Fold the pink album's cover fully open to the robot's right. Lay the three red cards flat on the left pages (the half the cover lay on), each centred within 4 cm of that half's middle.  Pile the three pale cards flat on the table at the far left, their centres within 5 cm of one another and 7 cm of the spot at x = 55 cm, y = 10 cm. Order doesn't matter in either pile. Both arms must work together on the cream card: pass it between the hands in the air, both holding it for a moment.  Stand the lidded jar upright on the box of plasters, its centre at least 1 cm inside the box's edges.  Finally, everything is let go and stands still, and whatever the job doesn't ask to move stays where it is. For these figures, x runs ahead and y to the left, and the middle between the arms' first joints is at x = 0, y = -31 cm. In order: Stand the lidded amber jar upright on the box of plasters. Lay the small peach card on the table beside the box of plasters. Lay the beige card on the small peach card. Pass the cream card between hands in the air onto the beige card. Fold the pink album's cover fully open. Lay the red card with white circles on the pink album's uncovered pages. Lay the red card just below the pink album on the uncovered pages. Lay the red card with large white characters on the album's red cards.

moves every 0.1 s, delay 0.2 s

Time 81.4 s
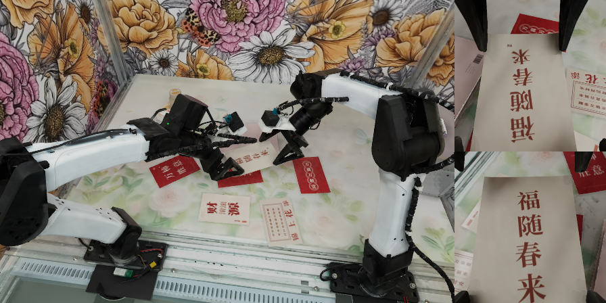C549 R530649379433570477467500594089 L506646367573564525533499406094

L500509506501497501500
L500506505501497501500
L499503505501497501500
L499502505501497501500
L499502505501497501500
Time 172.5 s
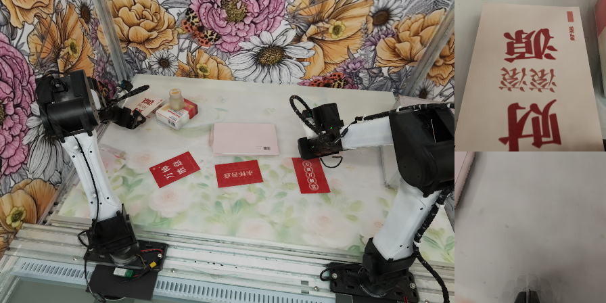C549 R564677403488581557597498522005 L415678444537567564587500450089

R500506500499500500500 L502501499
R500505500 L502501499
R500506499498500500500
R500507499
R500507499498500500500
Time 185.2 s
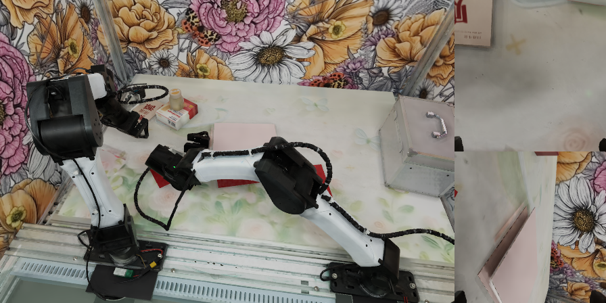C549 R483665395525531591508405530095 L424667412515594531590501456094

R502503506503502501500
R503503506503502501500
R503503506503502501500
R503503506503502501500
R503503506502502500500
R503503506502502500500
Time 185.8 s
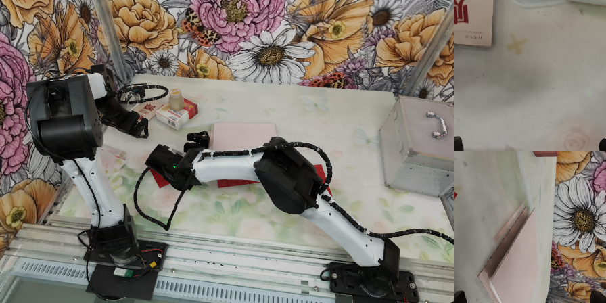C549 R483665395525531592508405530095 L424667412514594531590501456094

R503503506502502500500
R503503506502502500500
R503503506502502500500
R503503506502502500500
R502502505502502500500
R501501504
R498498502
R497495501502500502500
R497495501502500502500
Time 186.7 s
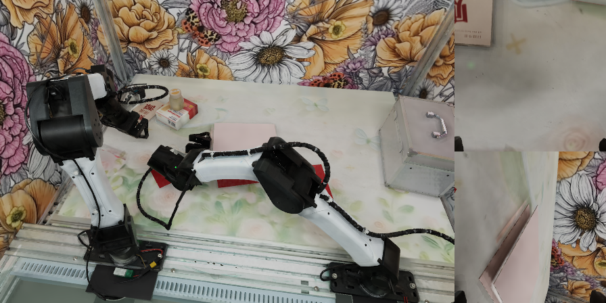C549 R484667396527531591507405530095 L424667412514594531590501456094

R497495501502500502500
R498495501
R498495500
R498496500
R504496506502502501500
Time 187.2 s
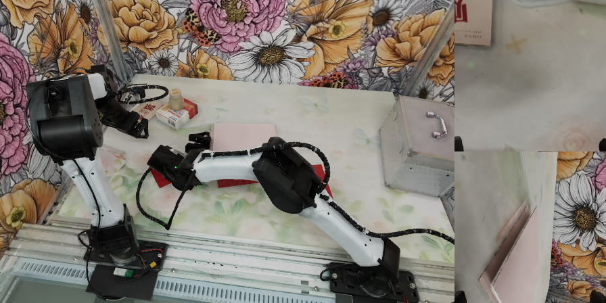C549 R484667397527530591508405529095 L424667412514594531590501456094

R509496511502504501500
R509496511501503501500
R510496512501504502500
R509497510501503501500
R507496508501502502500
R506497507501502501500
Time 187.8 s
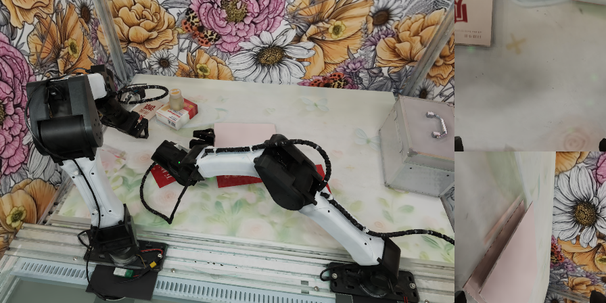C549 R488667401531530590509405529095 L424667412514594531590501456094

R506497507
R506497506501502501500
R504497505
R505497505
R505497505501502501500
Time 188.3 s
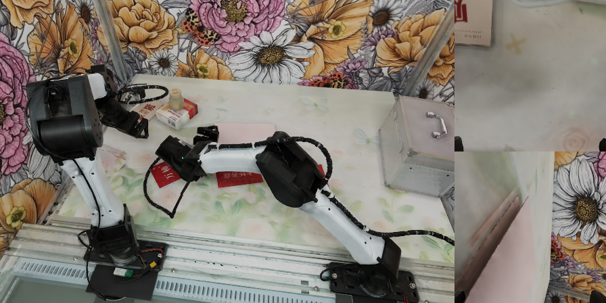C549 R490667404533530589510405528095 L424667412514594531590501456094

R504497504
R503497502
R501497501
R500497500
R500497500
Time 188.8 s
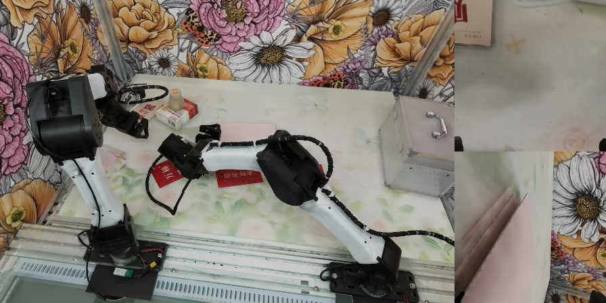C549 R492667405534530589511405528095 L424667412514594531590501456094

R500497500
R500497500
R500497500
R500497500
R500497500
R500497500
R500497500
R500497500
R499497500
R499497500
R499497500
R499498500
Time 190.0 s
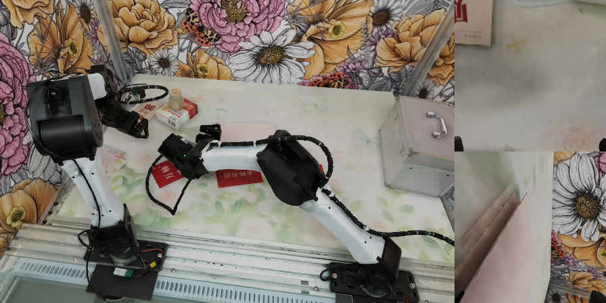C549 R492666405535530589511405528095 L424667412514594531590501456094

R499498500
R499498500
R499498500
R499498500
R499498500
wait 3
R499494500501500501500
R498488500501500502500
R498481500502500504500
R498473500503500505500
R502464502504500506500
R505454503504500507500
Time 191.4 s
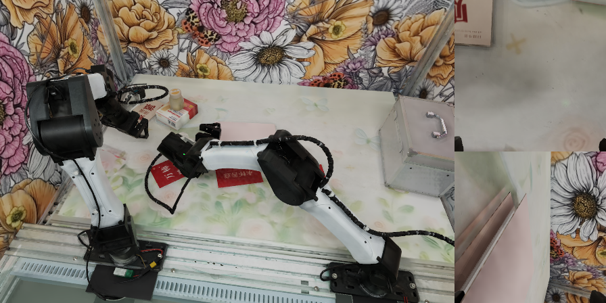C549 R491665405535529589512404527095 L424667412514594531590501456094

R514446507505500506500
R524444511504500504500
R533446512504500502500
R536448513503500501500
R538446508504500503500
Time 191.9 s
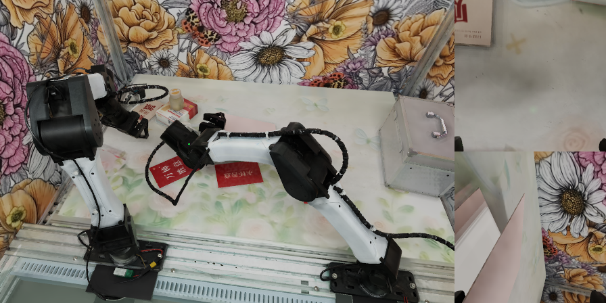C549 R497652407535527590516404523095 L424667412514594531590501456094

R537443504505499505500
R542443501505498507500
R545445501505497508500
R550453502504496510500
R552460502504496511500
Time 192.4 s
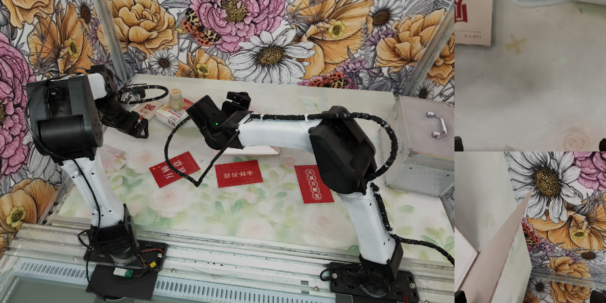C549 R516634409538524590518403518095 L424667412514594531590501456094

R553469501503495512500
R552475501502495513500
R552483501501494514500
R553489501501494514500
R552498501500493515500
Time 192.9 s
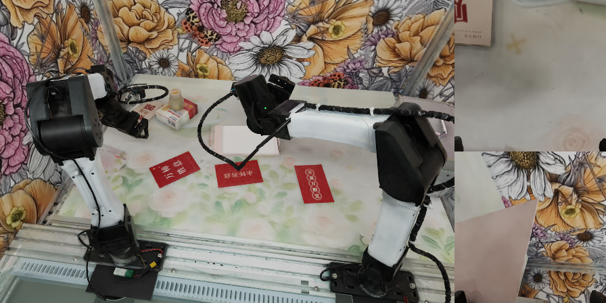C549 R542624410538526589530406515095 L424667412514594531590501456094

R550504501499492515500
R546512503498492516500 L509499501500503500500
R544518503496492516500 L519498502500506500500
R539525504495492517500 L537497502500511500500
R536530504495492518500 L549495502500515500500
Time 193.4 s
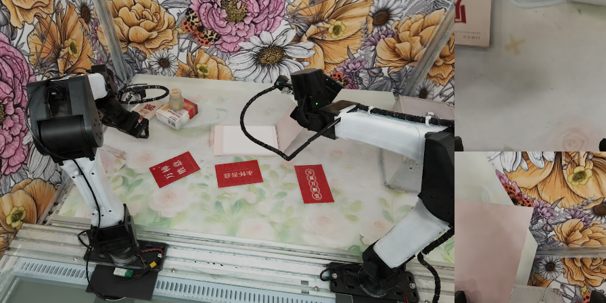C549 R569628410537536585544412518095 L426667412515594530589501453094

R525536500495492522500 L562493499500519500500
R517540496496492525500 L568492496500521500500
R491534480498495532500 L571490491500522500500
R470528467499498539500 L571488489501522500500
R455519456500502542500 L569487485502522500500
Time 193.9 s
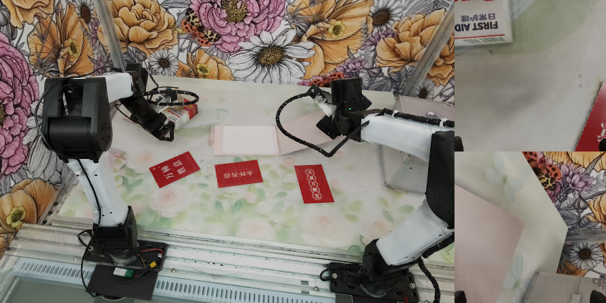C549 R588645408531554578562426526095 L453667409523595523572499431094

R451517449498505544500 L568487481502522499500
R456522445495509542500 L566489475501522499500
R462528443491511540500 L565490472501522499500
R468532445490512536500 L562492467501522499500
R472533448489512533500 L560493464501521499500
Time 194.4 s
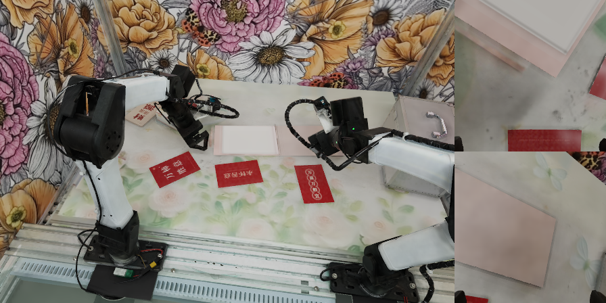C549 R574651390511565575591462520095 L482665399529595514546500411094

R478533456490511528500 L553498464501519499500
R482532463491510524500 L546501466501518499500
R486530475494506518500 L531511477501512499500
R488529483496503513500 L520520487501507499500
R489521491499500510500 L508525496501503499500
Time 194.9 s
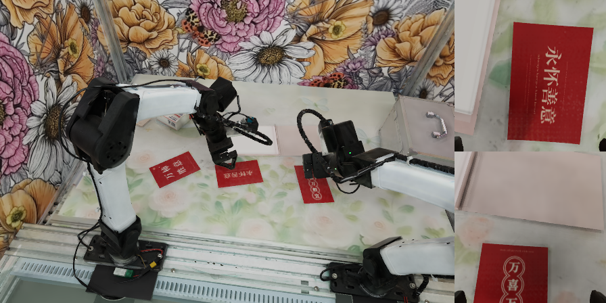C549 R569663375503576565599491506095 L503665383532595506518500402094

R488516496501498508500 L504524501
R488508499502497507500 L503517505
R489504499502496506500 L504512506
R489502499502495505500 L503510505
R490502498502495505500 L502510503
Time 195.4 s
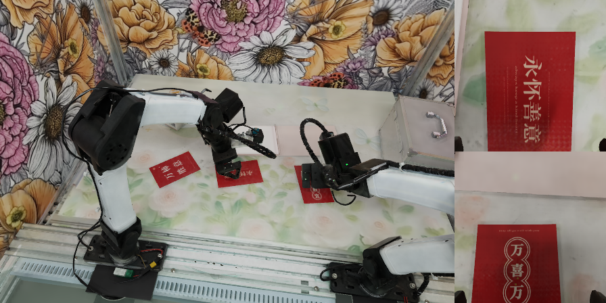C549 R569669373503577564600495502095 L505670381533594506516501401094

R490503497501495504500 L501511502
R491503497501495504500 L500511502
R491503497501495504500 L500511502
R491503497500495504500 L500511502
R491503496500495504500 L500511501
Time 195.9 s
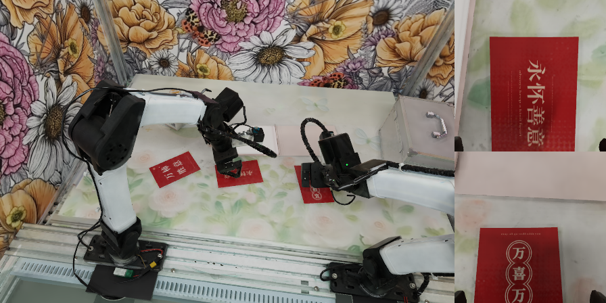C549 R568669373502576565600496502095 L505669381534594507516502401094

R491503496500495504500 L500511501
R491503496500495504500 L500510501
R491503496500496503500 L500508501
R491503496500496503500 L500507501
R492503496500496503500 L500508501
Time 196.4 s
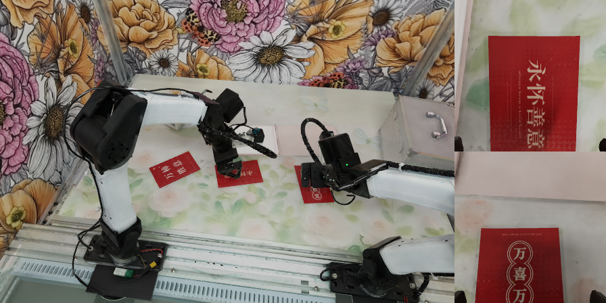C549 R568669373502576565600496502095 L505670382534594507516501401094

R493503497500496503500 L500508500
R493503497500496503500 L500508500
R493503497500496503500 L500508500
R493503497500496503500 L500507501
R493503497500496503500 L500508501
R494502497500496503500 L500506500
R495501498501497502500 L500504500
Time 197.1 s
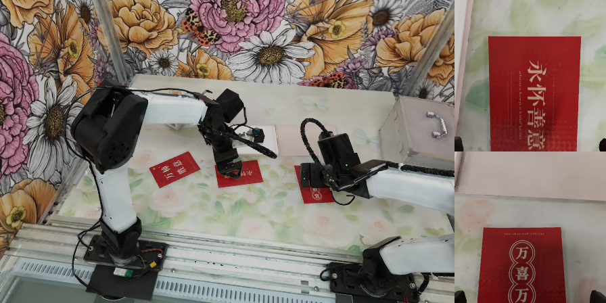C549 R567669373500576564600497503095 L505671382533594506516501401094

R496499500501498502500 L500504500
R497497501 L500504501
R497497500 L500504500
R498497500 L500504500
R498497500 L500504500
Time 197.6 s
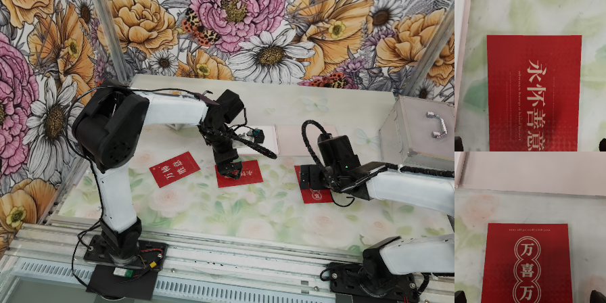C549 R567670372498577564600499505095 L505671382533594506516501401094

R498503501 L500509500
R497507502502500501500 L501514500
R498508502 L501514500
R498509502 L502513501
R498506503503500501500 L502511502501500499500
R498506503504501501500 L502511501
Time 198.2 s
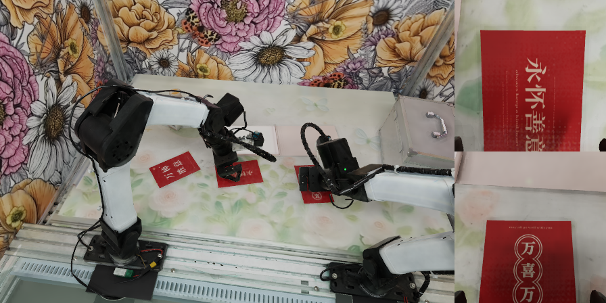C549 R566673372498577564600499505095 L505675381533594505516500401094

R498507503503501501500 L502512500
R498503503503501501500 L503508501
R499502504503502501500 L503508501
R500503503503502501500 L503509501501500499500
R500504502502502500500 L502509500
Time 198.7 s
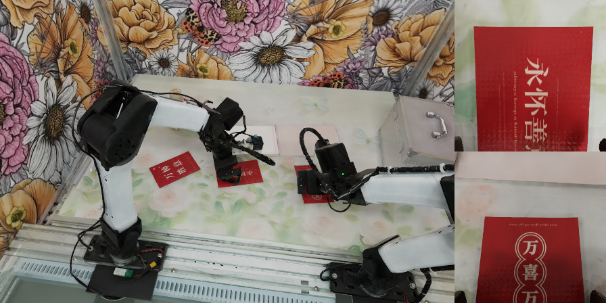C549 R566676373497576565600500505095 L505678382534594507516501401094

R501503501 L501507500
R501499502 L502504500
R502498502 L502502501
R502499501 L501503500
R502499501 L501503499
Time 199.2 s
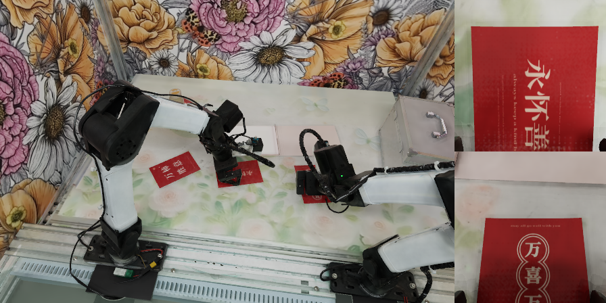C549 R565677373497575566600501504095 L505679382534594507516502401094

R502500501 L501503499
R502500501 L501503499
R502500501 L501503499
R502500500 L500503499
R502500500 L500503500
R502500500
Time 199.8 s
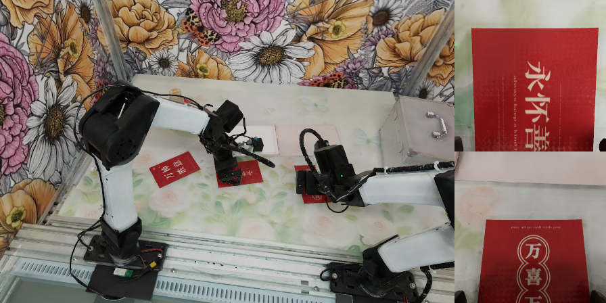C549 R565677373497575566600501504095 L506680382534594507515502401094

hold
hold
hold
hold
hold
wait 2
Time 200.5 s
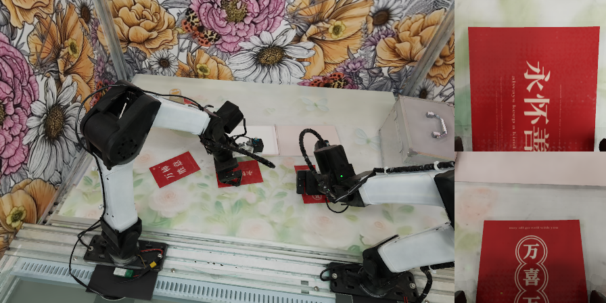C549 R566677373498575566600500503095 L506680382534594507516502401094

hold
hold
R500503499
R500505498499500500500
R501507498498500499500
R501508498497500499500
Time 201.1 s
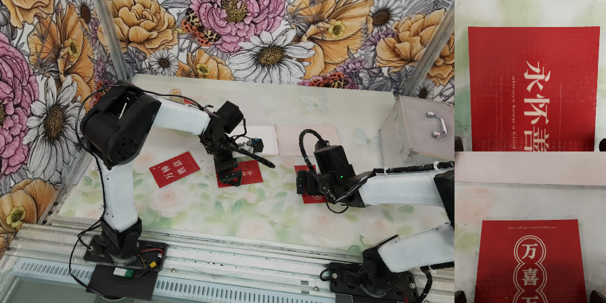C549 R566678373498575566600500503095 L506680382534594507516502401094

R501507498497500499500
R501507498497500499500
R501507498497500499500
R501510496496499498500
R502512494494499498500
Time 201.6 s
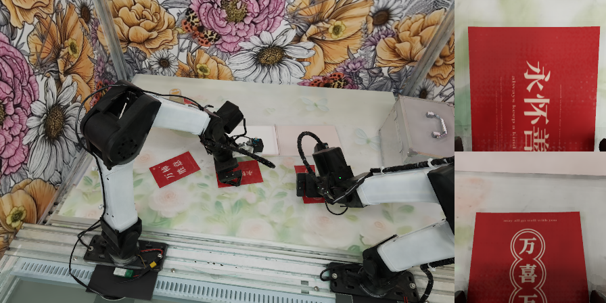C549 R566679373499576565600499503095 L506680382534594507516502401094

R502514492493499498500
R503517490491499497500
R500500500500500500500
R500500500
hold
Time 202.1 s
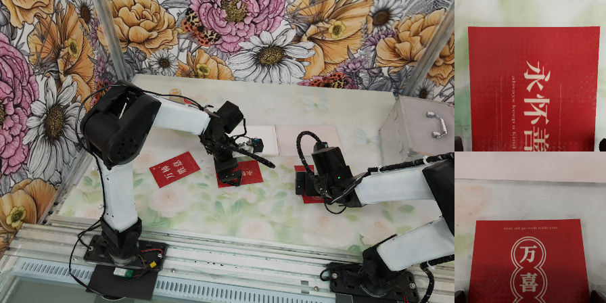C549 R566679374500575567600499502095 L506680382534594507516502401094

hold
R500501499499500500489
R501502498499500500489
R501502498499500500494
R501503498499500500495
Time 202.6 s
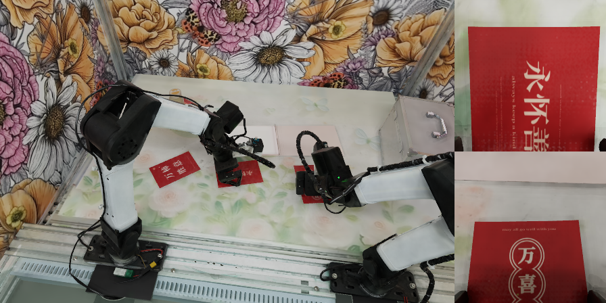C549 R566679374500574567600499502089 L506680382534594507516502401094

R501503498499500500495
R501503498499500500495
R501503498499500500505
R501503498
R501503498
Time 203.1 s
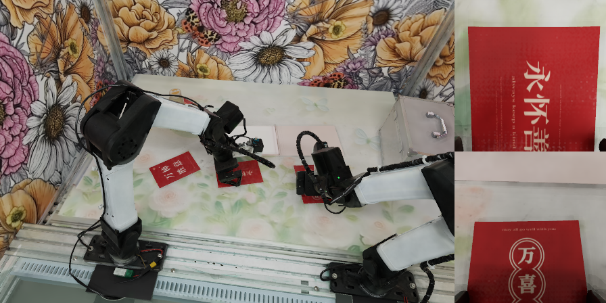C549 R566679374499574567600499502089 L506680382534594507516502401094

R501503498
R500503498
R500503498
R500503498
R501503498
R500503498
R500503498
R500503498
R500503498
R501503498
R500502498
R500502498 L500502499
R500503498 L499504499499500501500
R500503498 L499507498498499501500
R500503498 L498509497497499502500
R500503498 L498509497498500502500
R500502498 L498508498498500502500
R500502498 L500500500500500500500
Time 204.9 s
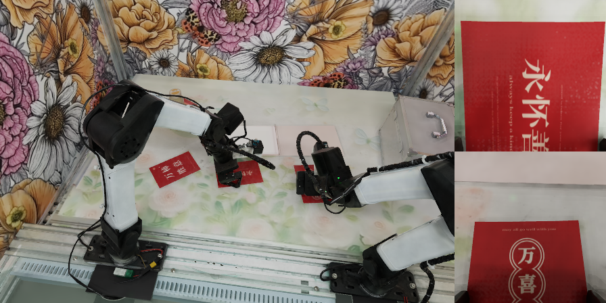C549 R566679374500574567600499502089 L505682381533594506516500401094

R500503498
R500502498
R500502498
R500502497 L500501500500500500489
R500502497 L500501500500500500489
R500502497 L500502500500500500494
R500502497 L499502499500500500495
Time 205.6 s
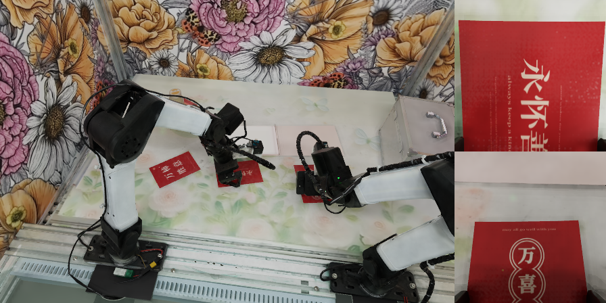C549 R566679374500574567600499502089 L505682381533594506516500401089

R500502497 L499502500500500500495
R500502497 L499502499500500500495
R500503497 L499502499500500500505
R500502498 L499502499
R500502498 L499502499
R500502498 L499502499
R500502498 L499502498
R500502498 L499502498
R500502498 L499503498
R500502498 L498503498
R501502498 L499502498
R501502498 L499502498
R501502498 L499502498
R501502498 L498502498
R501502498 L498502498
R501502498 L499502498
R501502498 L498503498
R501502498 L498502499
R501501499 L499502498
L499502498
L499502498
L498502498
L498502498
L499502498
L498502498
L499494499
L500486500
L501468503
L503451505
L509438521501502500500
L511432532501504500500
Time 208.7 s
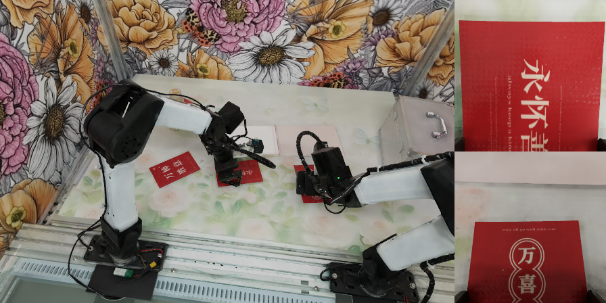C549 R566679374500574567600499502089 L506680382532595505516499401089

L509447538500506500500
L502473536496507503500
L497495528492508506500
L496501514492507505500
L498499516494508502500
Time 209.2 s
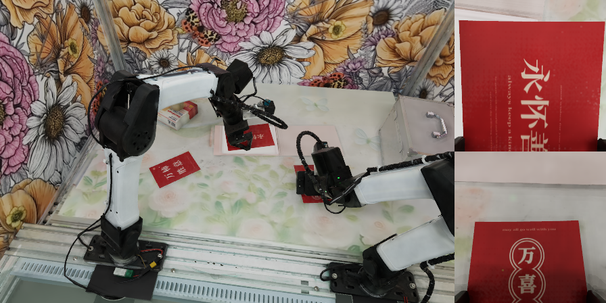C549 R566679374500574567600499502089 L513659401534594509513504401089

L498498522496508500500
L501499534497508499500
L498511532497508499500
L496517521496507500500
L495518512496507500500
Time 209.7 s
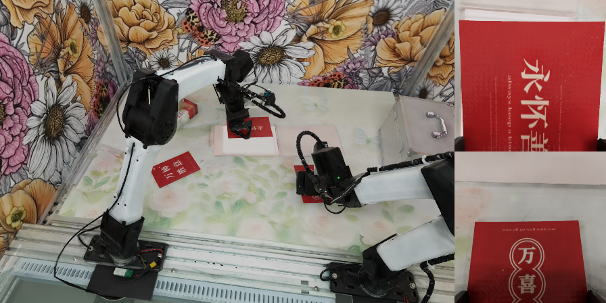C549 R566679374500574567600499502089 L514662415533594505507503400089

L498509506497506499500
L500506502498505497500
L500506500499503497500
L500508499499503497500
L500510498498502497500
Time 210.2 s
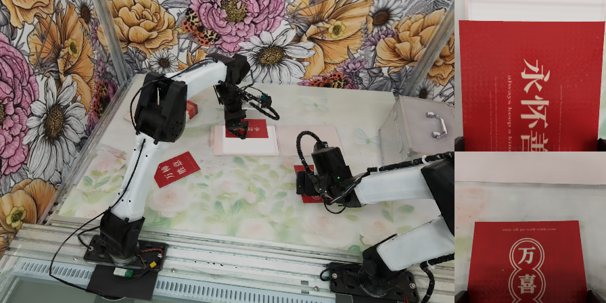C549 R566679374500574567600499502089 L512669419531595502502501400089

L500507500499502497500
L501503501499501497500
L500504500499501497500
L500506499498501498500
L499509497498501498500
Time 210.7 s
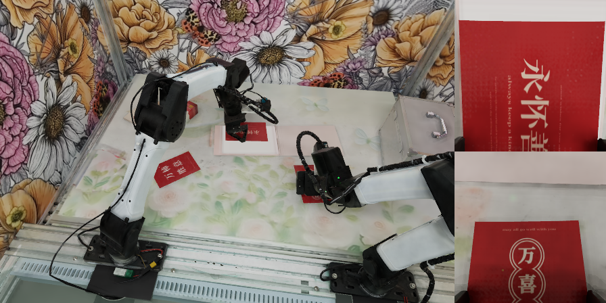C549 R566679374500574567600499502089 L512672419531595502501501400089

L499506498498501498500
L499505498498501498500
L500500500499501497500
L500499500499501497500
L499499498498501498500
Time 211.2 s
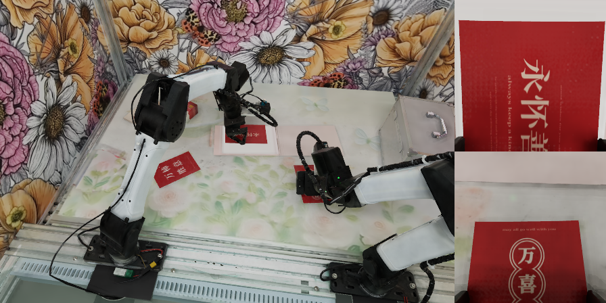C549 R566679374500574567600499502089 L512675418531595501501501400089

L499498498498501498500
L499498498498501498500
L500498498498501498500
L499498498498501498500
L499498498498501498500
L499498498498501498500
L500498498498501498500
L499498498498501498500
L499498498
L499498498
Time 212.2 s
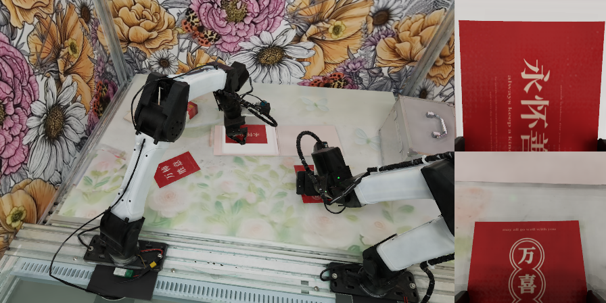C549 R566679374500574567600499502089 L512675418532595501501501400089

L500498498
L499499498
L499499498
L499499498
L499499498
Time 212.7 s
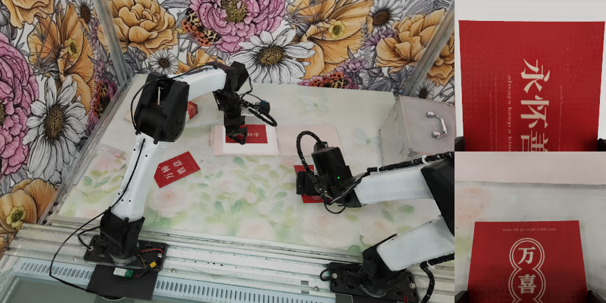C549 R566679374500574567600499502089 L512675418533595501501501400089

L499499498
L499499498
hold
L499499498
hold
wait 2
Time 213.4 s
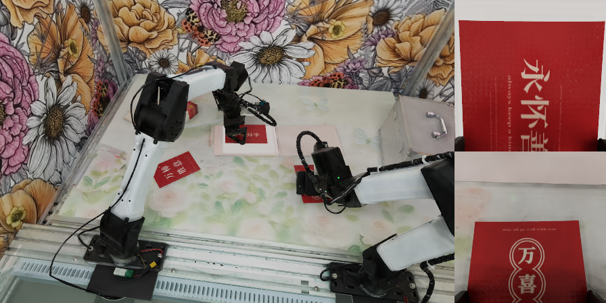C549 R566679374500574567600499502089 L512675418533594500501500400089

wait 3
L501502501
L501505501
L501508501
L501511501
L501514501
L501515501
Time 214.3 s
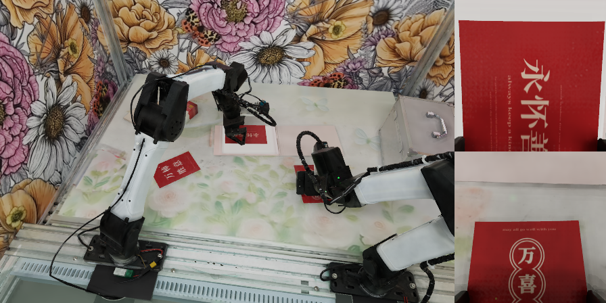C549 R566679374500574567600499502089 L512675418533594499500499400089

L501512501501500500514
L501509501501500500506
R499492501 L502499503501500500505
R498484502 L502488504
R495467507500497499500 L498472504501499500500
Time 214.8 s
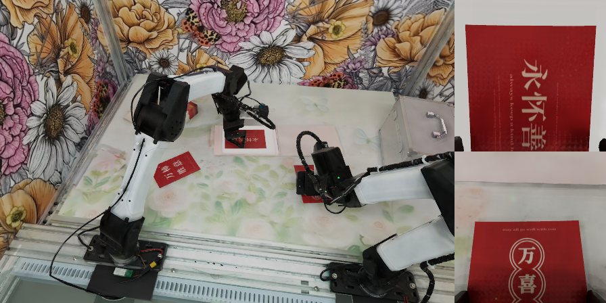C549 R566679374500574567600499502089 L512678417533594499500499400094

R492451513501496499500 L493458503500498500500
R477438530501487498500 L473453497500494500500
R464430543501477497500 L455450492499490501500
R454439550500468496500 L440453483500486501500
R451452550498463494500 L435453480502483500500
